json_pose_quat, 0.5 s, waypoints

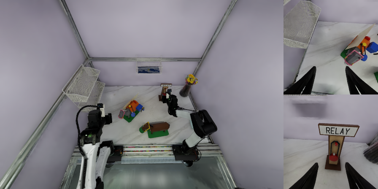R 463 -196 168, 96 7 -27, 8 -100 3, 63. L 202 325 249, 77 8 -64, 10 -99 0, 71. Camera -125 63 892, 63 -2 -77, -1 -100 1
{"right": {"position": [0.463, -0.196, 0.168], "rotation": [0.011, -0.797, -0.040, -0.603], "gripper": 0.063}, "left": {"position": [0.202, 0.325, 0.249], "rotation": [0.023, -0.903, -0.046, -0.426], "gripper": 0.071}}

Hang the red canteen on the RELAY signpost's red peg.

{"right": {"position": [0.461, -0.195, 0.172], "rotation": [0.011, -0.797, -0.042, -0.602]}}
